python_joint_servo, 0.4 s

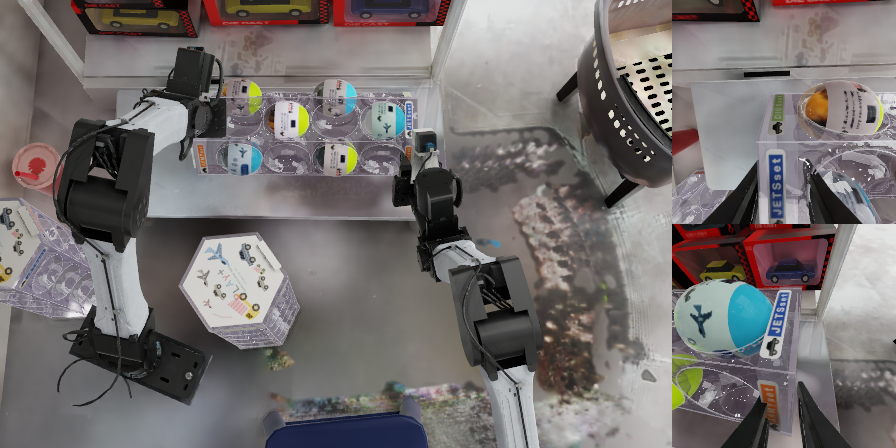R joints 35 152 83 37 1 7, 498 36 218, 71 48 -52, 51 -86 -10, 28. L joints 11 121 65 -15 -4 -10, 412 399 252, 30 13 -95, 36 -93 -1, 43. Camera 49 -3 1544, 21 9 -97, 38 -92 0
right.servo_j([0.615, 2.652, 1.455, 0.647, 0.016, 0.118])
right.gripper.move(0.028)
left.servo_j([0.188, 2.118, 1.138, -0.268, -0.065, -0.178])
left.gripper.move(0.043)

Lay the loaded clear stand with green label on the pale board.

right.servo_j([0.619, 2.652, 1.452, 0.661, 0.034, 0.114])
right.gripper.move(0.058)
left.servo_j([0.189, 2.124, 1.139, -0.264, -0.056, -0.186])
left.gripper.move(0.074)
